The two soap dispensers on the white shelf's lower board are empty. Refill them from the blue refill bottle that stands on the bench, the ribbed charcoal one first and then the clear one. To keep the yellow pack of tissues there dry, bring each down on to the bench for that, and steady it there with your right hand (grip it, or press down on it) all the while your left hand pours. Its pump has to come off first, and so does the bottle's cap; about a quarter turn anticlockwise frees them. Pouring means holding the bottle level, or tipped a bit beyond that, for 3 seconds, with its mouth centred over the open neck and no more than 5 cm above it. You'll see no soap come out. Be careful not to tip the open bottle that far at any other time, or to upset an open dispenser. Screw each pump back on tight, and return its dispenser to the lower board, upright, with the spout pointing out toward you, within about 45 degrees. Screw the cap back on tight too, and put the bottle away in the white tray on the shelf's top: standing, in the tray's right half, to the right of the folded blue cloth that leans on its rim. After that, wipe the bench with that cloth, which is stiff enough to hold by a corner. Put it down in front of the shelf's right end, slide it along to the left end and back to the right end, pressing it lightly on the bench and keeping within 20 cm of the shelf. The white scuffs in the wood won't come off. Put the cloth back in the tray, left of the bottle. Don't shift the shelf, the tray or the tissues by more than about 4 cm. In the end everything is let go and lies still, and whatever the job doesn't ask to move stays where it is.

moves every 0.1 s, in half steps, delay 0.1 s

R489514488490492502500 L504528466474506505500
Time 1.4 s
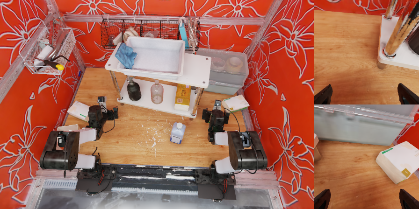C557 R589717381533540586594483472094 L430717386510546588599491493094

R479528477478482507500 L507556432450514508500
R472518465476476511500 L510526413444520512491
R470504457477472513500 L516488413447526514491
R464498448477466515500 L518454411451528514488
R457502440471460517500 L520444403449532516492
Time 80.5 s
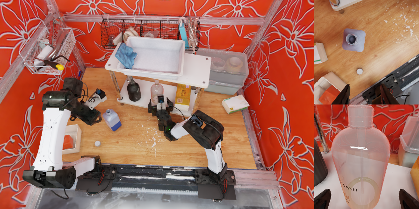C557 R504704394487509599599500513094 L433674344521595525580498440043

R486512545502500500500
R487512527
R487512515
R488514507
R490512506
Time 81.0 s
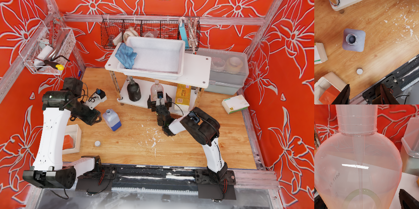C557 R503704401488507599599500512094 L433674344521595525580498440044

R490512506
R490512506
R492512504
R494506502
hold
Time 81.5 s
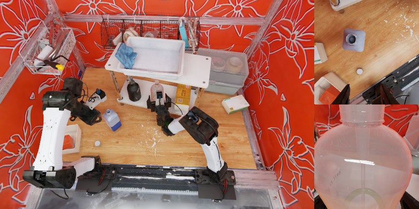C557 R502706401488508599599499512094 L433674344521595525580498440044

R496498500
hold
hold
hold
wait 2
R500500500500500500460
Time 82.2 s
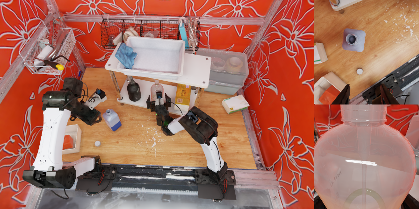C557 R502706401488508599599499512094 L433674344521595525580498440044

R500500500500500500460
R502500500500500500460
R500500500500500500460
R500500500498500500460
R500500500500500500460
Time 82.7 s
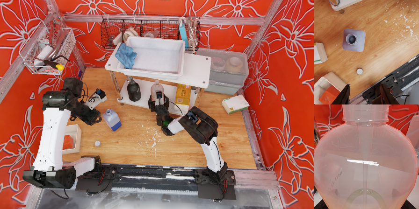C557 R502706401487507599599499513074 L433674344521595525580498440044

R504496498496500496490
R506494494494500494490
R509468482498504498490
R515442469500506502490
R523440439502508504490
R528444411504508506490
R529464391504508506490
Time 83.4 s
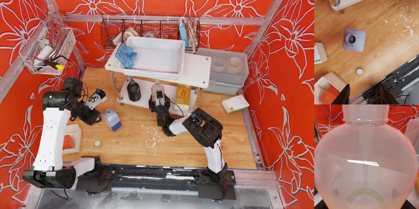C557 R503701396488508599599498512074 L433674344521595525580498440044

R533480386504510506490
R529484389504512510490 L498500502500494498500
R523484391507514514490 L496500502498488498500
R511488393507514516490 L502502502494462494500
R503500394507514516490 L510504502490438492500
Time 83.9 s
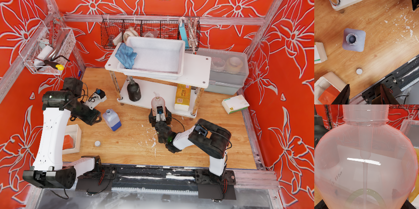C557 R503703373488509599599495513074 L433674344521595525582497443044

R496514398505514514490 L538506498485420489500
R490526402503514512490 L560506493483410487500
R486542411500512508490 L578508491479404483500
R484548415500512504490 L584510492477396483500
R483544427500510506490 L588512496473392483500
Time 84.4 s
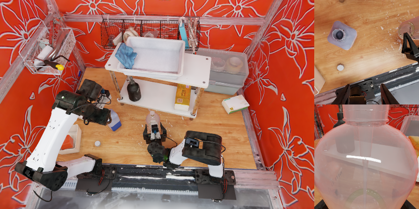C557 R496708351486508599599498514074 L446675340519596521596487476044

R481540437502508508490 L592508498473390483500
R492540452502508506490 L594508496475390483500
R502542462500508504490 L596508494475390485500
R507538472500508504490 L596508494475396487500
R507538478502508502490 L596508498475402489500
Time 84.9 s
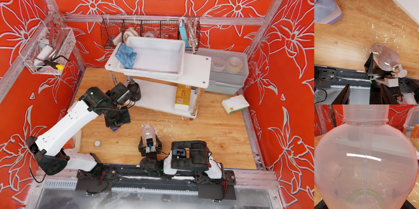C557 R490717339484508598599500516074 L468676337518598513593479531044

R509532486502506498490 L588512500482422493500
R512522491502506496490 L582514498486440495500
R512504495502506500490 L572518499492462500500
R512504495 L566518501494478502500
R512504497502506498490 L548518502498488506500
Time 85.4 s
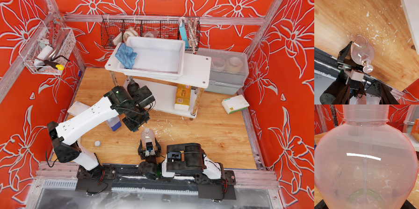C557 R489722337485508599599500515074 L488678335518598508574481564044

R512504497502506498490 L532516505498492506500
R512504497502506496490 L514512503500494506500
R512504497502504496490 L502508506502494506500
R512504497 L498508506502496506500
R510504500 L496508506502496506500
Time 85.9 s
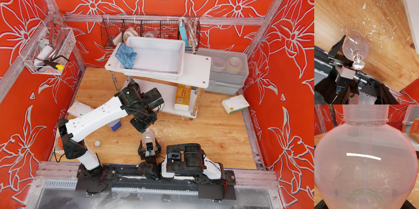C557 R489722337486507599599501514074 L492680334518598508573482566044

R508504500 L496508508502498506500
R508504500 L494508508502498506500
R506504500 L496508506
R504504500 L496506504
R502504500 L496504502
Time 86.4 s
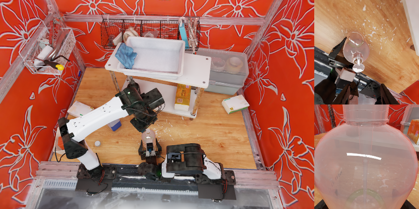C557 R490722337487507599599500513074 L492680335516598509573482566044

hold
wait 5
L494512496496502508500
L490522494493502514500
L498540496491504520495
L506552498489506523495
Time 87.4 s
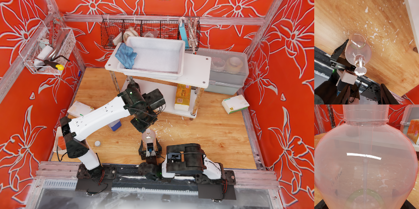C557 R491722337487507599599500513074 L492682335512599507573486567043

L512558501493506516500
L514558501494506510500
L508556500496506504500
L506556498498506500500
L500550496496506502500
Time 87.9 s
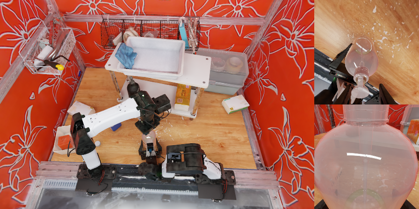C557 R491722337487507599599500513074 L492694335502600502575498567039

L494540494496504502500
L498520496
L500510496
L504500498
L502498498
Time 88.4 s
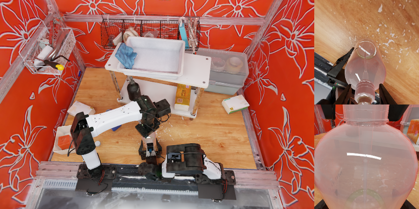C557 R491722337487507599599500513074 L491700335499600500575501566039

hold
L502498496
L500498496
L500498496
L500498496
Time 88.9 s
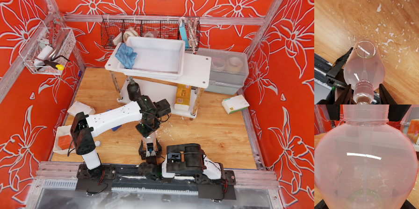C557 R491722337487507599599500513074 L492700335499600500576500565039

L500498496
L500496498
hold
hold
hold
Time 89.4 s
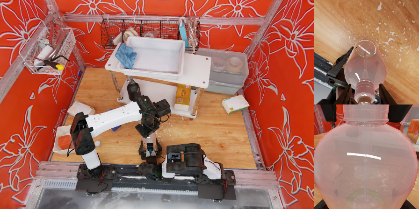C557 R491722337487507599599500513074 L492700334500600500576500565039

hold
hold
R500502500500500498519 L500500500500500500461
R500502500500500498519 L500500500500500500461
R500502500500500498518 L500500500500500500475
R494494500 L500500500500500500475
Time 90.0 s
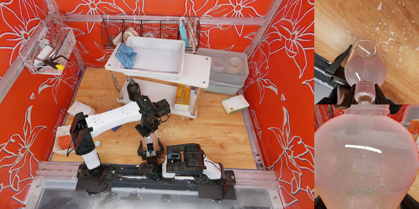C557 R491723337487507599599496513092 L492700334500600500576500565026

R492488500500500508500 L500500500500500500475
R492488500500500508500
R492484500500500508500 L500496500500518500490
R492482500500500508500 L498492498500534500490
R492482500500500508500 L500490500500574500490
R492482500500500508500 L500490500500608500490
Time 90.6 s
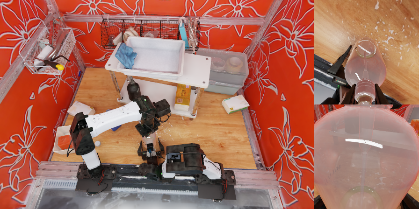C557 R492724337487508599599495513092 L492700334500600499584500554026

R492482500500500508500 L500490500500634500490
R492484500500500508500 L500490500500648500490
R492484500500500508500 L502492500500654500490
R494484500500500508500 L502492502500656498490
R496486500500500506500 L506492504502642498490
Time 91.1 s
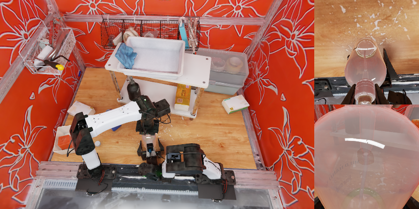C557 R491723337487507599599497513092 L491700334499600498598500482026

R498488500 L508492504502628496490
R498494500 L506498502502588496490
L502504502500554498490
L502504502502528498490
L502504502502514498490
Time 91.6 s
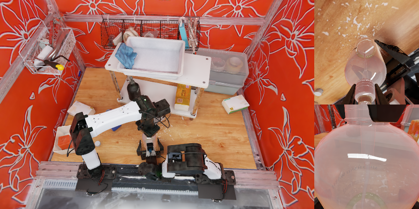C557 R491721337487507599599500513092 L491700334499600498571499429026

L504502504502508498490
L504500504
L504500504
L506500504
L504500504
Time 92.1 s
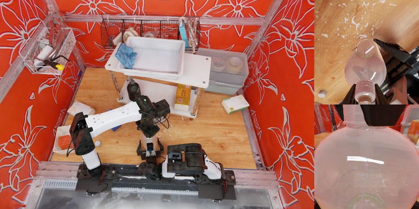C557 R490721337487507599599499513092 L491700334499600498567499426026

L504500502
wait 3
R504502500
R506502500
R508502500500500500492
R510502500500500500492
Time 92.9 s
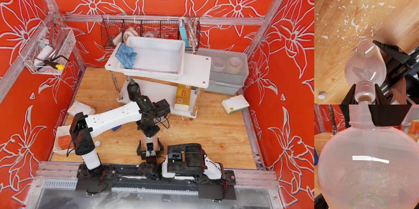C557 R490721337487507599599499513091 L492700334500600498567499426026

R510502500500500500460
R510502500500500498460
R506500500500500500460
R506500500500500500460
R506500500500500500460
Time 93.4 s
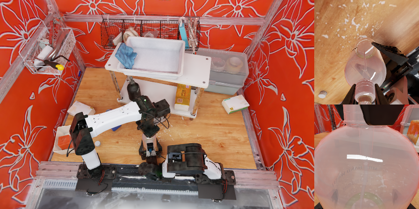C557 R491721337487507599599499513074 L491700334499600498567499426026

R504500500 L502500502500496500490
L500500502500492500490
R502502500 L500500502500460500490
R502504500 L500500500500428500490
L500498500500396500490
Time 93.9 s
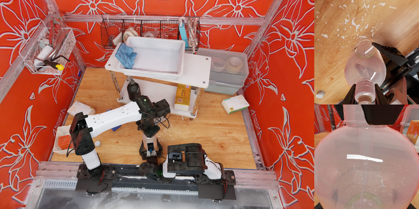C557 R491721337487507599599499513074 L492700334500600498572499431026

L498498500500376500490
L498496502500364502490
L498496502500358502490
L496494502500356502490
L496494502500356502490
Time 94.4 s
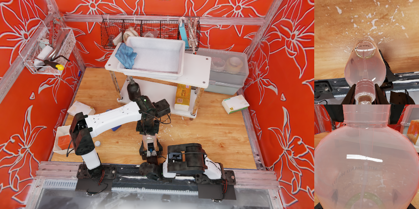C557 R491721337486507599599499514074 L492700334501600498600499496026

L496492502500380504490
L494492502502404504490
L486484499500438506490
L478478495498462510490
L478456495500480508490
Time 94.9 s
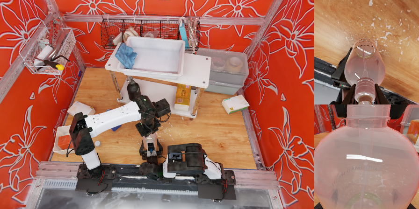C557 R491721337486507599599499514074 L492699334502600499584499553026

L478438495502490506490
L475432513514502507490
L469432531527512513490
L461448560547526524490
L457460580564540533490
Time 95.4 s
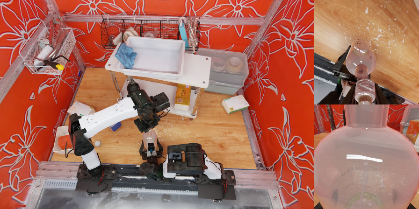C557 R492722337487507599599500513074 L492688337505600508583492556026

L456482590574546539490
L462494596580548537490
L464516592577542531490
L472526589575538525490
L478536583573532517490
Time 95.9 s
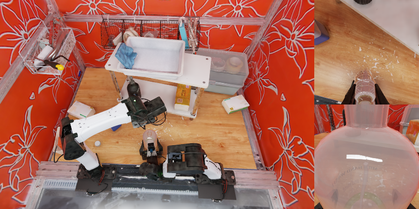C557 R492722337487507599599500513074 L484689350496589545595490529026

L484540583571528511490
L486540581566524505490
L487536579566522503490
L487528575564520501490
L489524569562518499490
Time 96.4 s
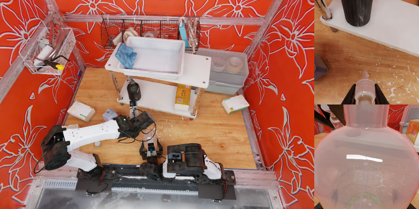C557 R492722337487507599599500513074 L475706360501567574600492505026

L491514564558516497490
L491508560556514496490
L492504554552510494490
L492506548548508492490
L490522536536504498490
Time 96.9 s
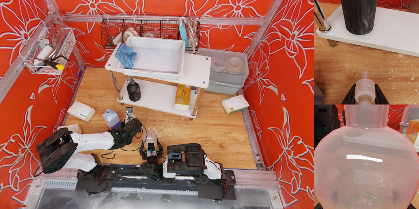C557 R492722337487507599599500513074 L468717367508547588600494494026

L483534525528500501490
L493524518524500497490
L499516514522500495490
L500516510514498497490
L496526504506498504490
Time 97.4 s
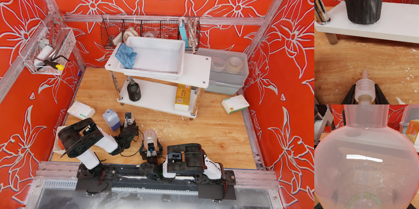C557 R492722337487507599599500513074 L465727368508541591600498492026

L492520500504498506490
L492512500502498506490
L492502502504496504490
L494498502
L494500502
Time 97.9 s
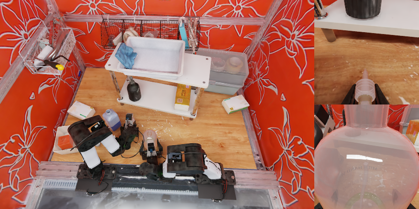C557 R492722337487507599599500513074 L465730368508540591600499492026

L494502502
L494502502
L496502502
hold
hold
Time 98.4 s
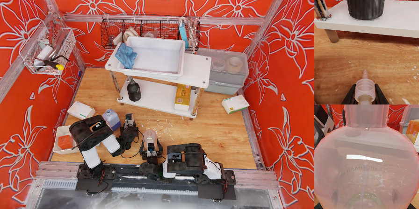C557 R492722337487507599599499513074 L464730369506539592600501494026

hold
L502502500500502498514
L502500500500502498505
hold
hold
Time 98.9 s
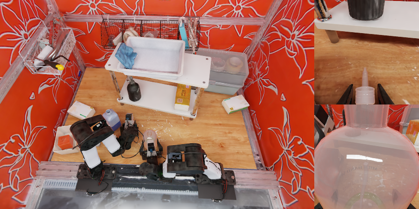C557 R492722337487507599599499513074 L464730369505539592600501494032

hold
hold
hold
L500504498498500500500
L496506496498500502500
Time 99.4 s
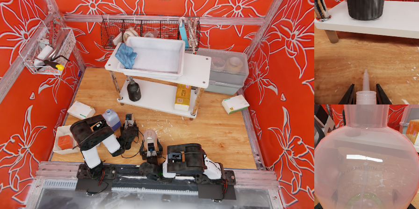C557 R492722337487507599599499513074 L464730369506539592600500493030

L491508488494498506506
L485512481492498508506
L472518463481496517509
L460526448471494523506
L463502444469494521500
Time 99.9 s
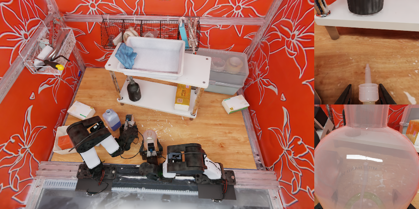C557 R492722337487507599599499513074 L463731366505543590600504492040

L465484443469494517500
L469470439467500519500
L469466435463508522500
L455472424455522526506
L442476414449534526506
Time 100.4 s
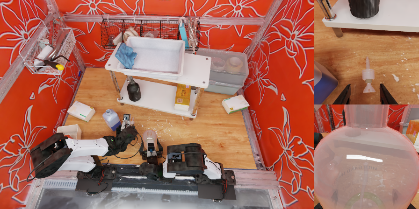C557 R492722337487507599599499513074 L462719356509556583599504487044

L434464415453542518509
L432454421459546514506
L443454430468550509508
L457456436474554507505
L471468443482560507508
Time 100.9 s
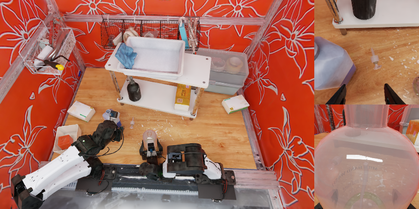C557 R492722337487507599599499513074 L450705348523565573595500470055

L484468451490564502506
L488472460500564500510
L493472470508566498508
L485472483516564497513
L480472493522562497509
